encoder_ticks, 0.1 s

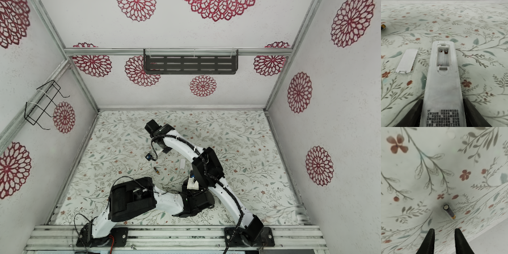R joints 45 148 137 -61 12 -93, 431 81 52, 41 8 -91, 61 71 34, 26. L joints -75 125 63 7 -58 -52, 248 -79 15, 90 -8 -43, -8 -100 1, 49. Camera -127 -62 887, 64 0 -77, 0 -100 0
2562,3735,3609,1359,2190,992,26,1197,3475,2768,2124,1386,1459,49

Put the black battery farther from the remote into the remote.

2550,3775,3667,1359,2154,819,26,1197,3475,2768,2124,1386,1459,6
